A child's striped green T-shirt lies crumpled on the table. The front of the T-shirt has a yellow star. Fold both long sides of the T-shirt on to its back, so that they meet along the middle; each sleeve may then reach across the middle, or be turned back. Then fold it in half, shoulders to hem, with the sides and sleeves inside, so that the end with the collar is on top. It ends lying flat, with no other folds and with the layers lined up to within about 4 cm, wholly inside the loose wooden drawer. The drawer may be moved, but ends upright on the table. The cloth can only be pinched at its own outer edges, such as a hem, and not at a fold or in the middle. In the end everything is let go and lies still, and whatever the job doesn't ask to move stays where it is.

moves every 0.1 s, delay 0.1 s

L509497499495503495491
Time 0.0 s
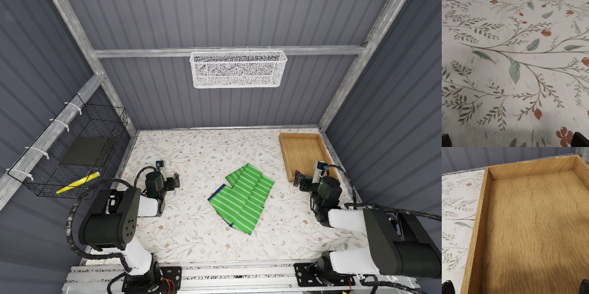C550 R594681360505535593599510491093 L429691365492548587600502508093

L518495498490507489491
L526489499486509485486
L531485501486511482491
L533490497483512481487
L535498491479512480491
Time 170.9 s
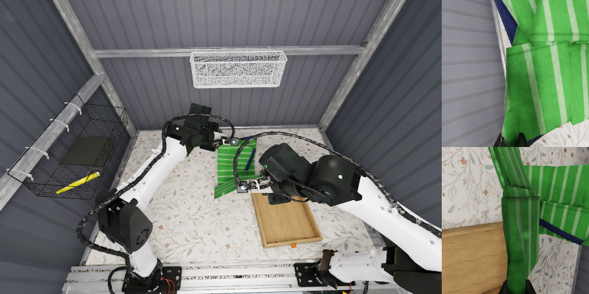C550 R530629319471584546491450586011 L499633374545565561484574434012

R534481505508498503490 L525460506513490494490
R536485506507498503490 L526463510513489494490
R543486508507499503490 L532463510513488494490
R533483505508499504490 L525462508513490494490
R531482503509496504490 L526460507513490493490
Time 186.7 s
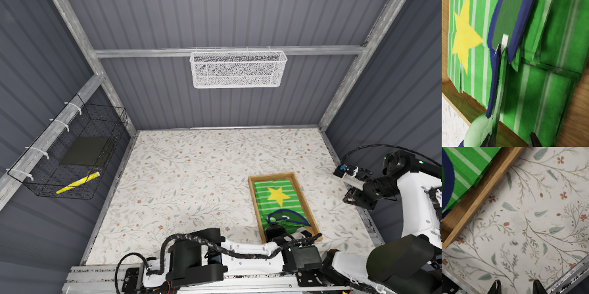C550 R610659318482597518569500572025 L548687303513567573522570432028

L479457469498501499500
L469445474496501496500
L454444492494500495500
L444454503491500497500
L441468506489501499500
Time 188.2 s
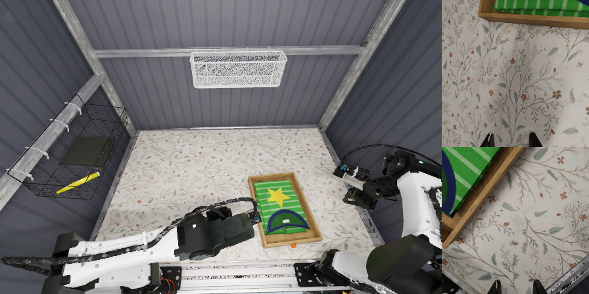C550 R610659318482597518569500572025 L503654302526577558529551419028

L489513504493506500500
L493508503494506498500
L498506502495506497500
L499506501495505497500
L500505501496505497500
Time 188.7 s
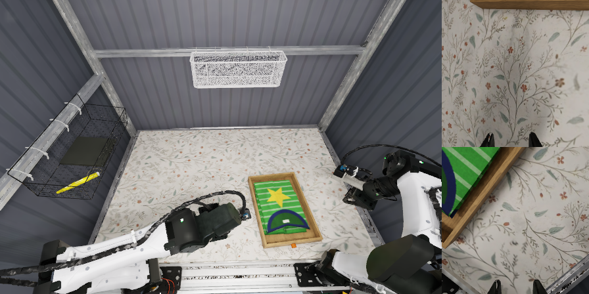C550 R610659318482597518569500572025 L497657304526580553527547416028

L500505501496505497500
L500504501496505497500
L501504501496504497500
L504503500497504498500
L506502498497504498500
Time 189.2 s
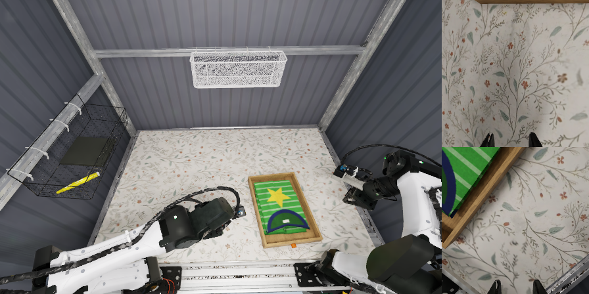C550 R610659318482597518569500572025 L494658306528581551527544415028

L506502498498504498500
L506502498498503498500
L506502499498503498500
L505501499498502498500
L504501499
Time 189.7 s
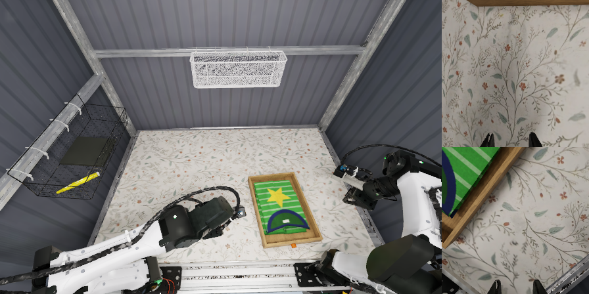C550 R610659318482597518569500572025 L495659305530582549525543413028

L502501499
hold
hold
hold
hold
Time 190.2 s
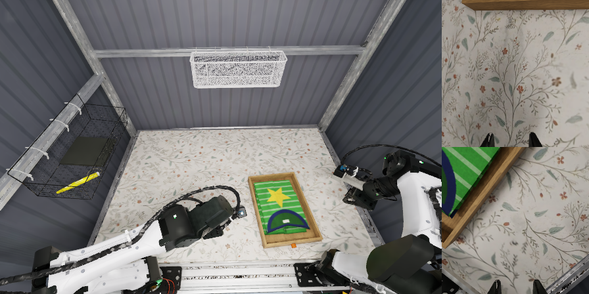C550 R610659318482597518569500572025 L495659305532582548525542413028

hold
hold
hold
hold
hold
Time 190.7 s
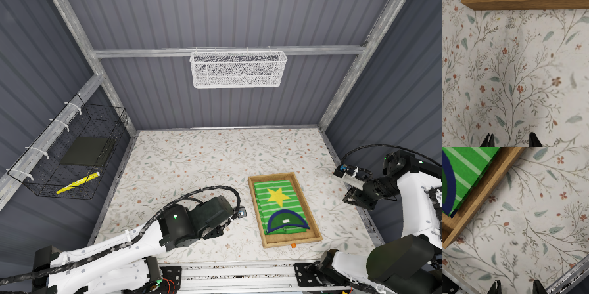C550 R610659318482597518569500572025 L495659305531582548525542413028

hold
hold
hold
hold
hold
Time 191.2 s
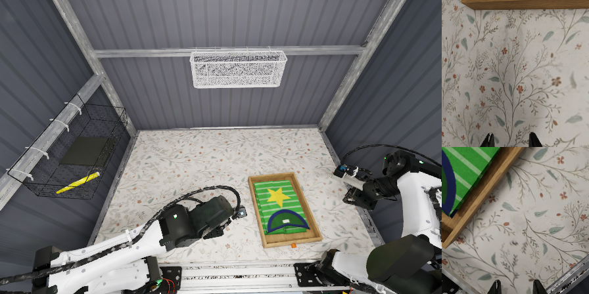C550 R610659318482597518569500572025 L495659305531582548525542413028

done
